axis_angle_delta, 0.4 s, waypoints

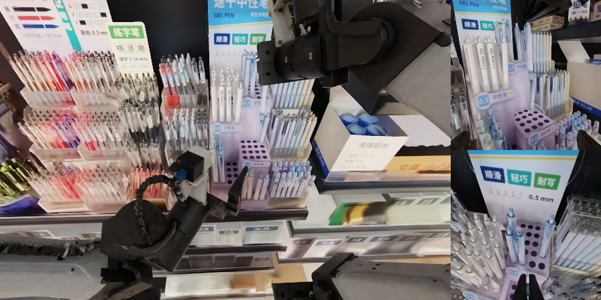R 326 -109 383, 88 15 -44, 19 -98 4, 5. L 189 -12 249, 83 -52 20, -53 -85 -2, 93. Camera -84 -1 544, 72 -5 -69, -4 -100 2

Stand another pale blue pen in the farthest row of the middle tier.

right position: 0.9 -0.2 -5.1; rotation: 0.40 -0.91 -0.08 5.2; gripper: 0.0
left position: 0.0 0.0 0.0
